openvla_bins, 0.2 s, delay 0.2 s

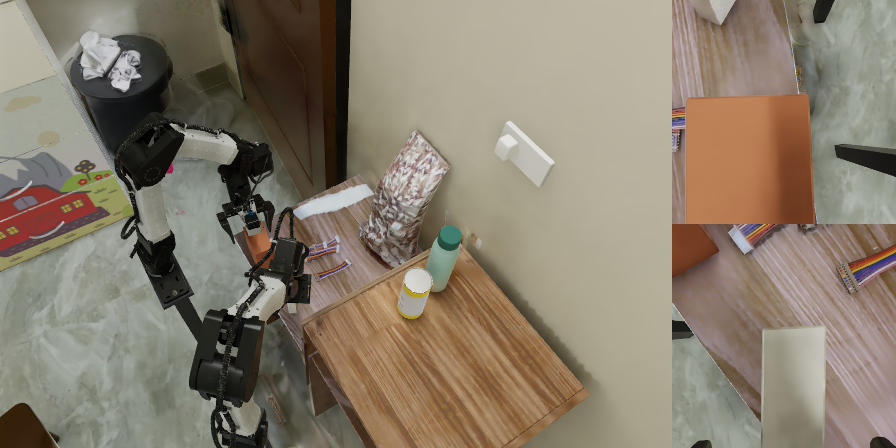R -111 157 1277, 3 15 99, 100 5 -4, 63. L -222 24 1375, 17 89 44, -92 30 -26, 94. Camera 1285, 0 -54 -84

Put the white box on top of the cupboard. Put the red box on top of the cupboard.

128 129 133 128 127 128 168 129 132 130 128 128 127 255
